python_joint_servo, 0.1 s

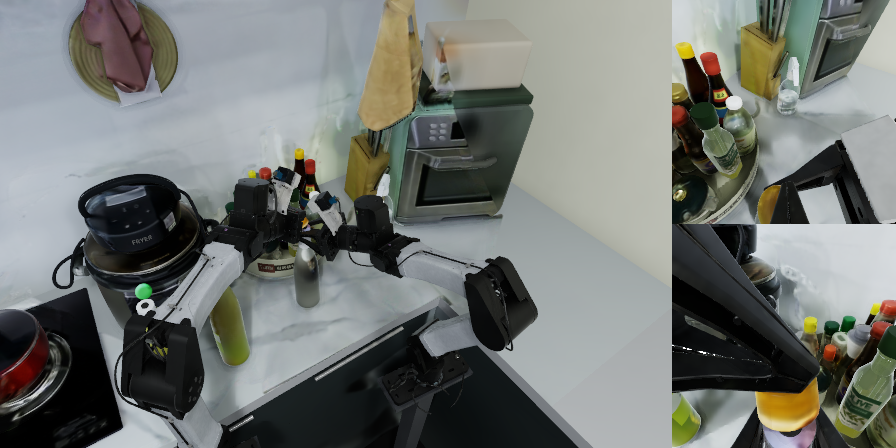R joints 13 60 35 11 -28 -6, 328 -94 251, 73 65 -21, 67 -75 -1, 31. L joints -40 87 79 -18 18 1, 325 -91 307, 45 -78 -42, -83 -54 11, 0. Camera -370 167 973, 65 -32 -68, -44 -90 0
right.servo_j([0.226, 1.053, 0.614, 0.194, -0.494, -0.113])
right.gripper.move(0.031)
left.servo_j([-0.696, 1.515, 1.371, -0.314, 0.319, 0.026])
left.gripper.move(0.000)

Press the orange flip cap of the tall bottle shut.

right.servo_j([0.226, 1.053, 0.614, 0.194, -0.495, -0.114])
right.gripper.move(0.000)
left.servo_j([-0.711, 1.521, 1.327, -0.285, 0.297, 0.003])
